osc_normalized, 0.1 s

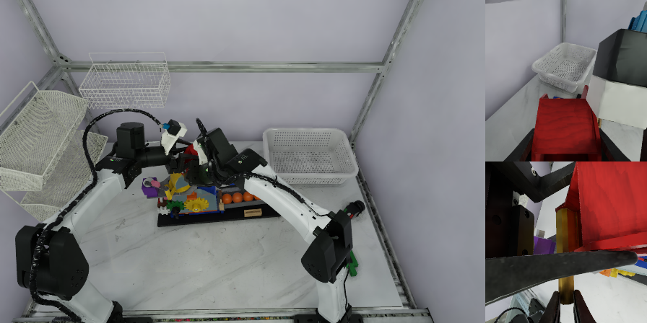R 346 99 268, 32 67 -68, 33 -74 -58, 14. L 427 92 294, 41 -86 -31, -90 -44 3, 56. Camera -120 -41 891, 65 -2 -76, -2 -100 1

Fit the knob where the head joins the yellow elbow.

[0.019, 0.011, -0.001, 0.000, 0.000, 0.000, 1.00, 0.000, 0.000, 0.000, 0.000, 0.000, 0.000, 0.70]
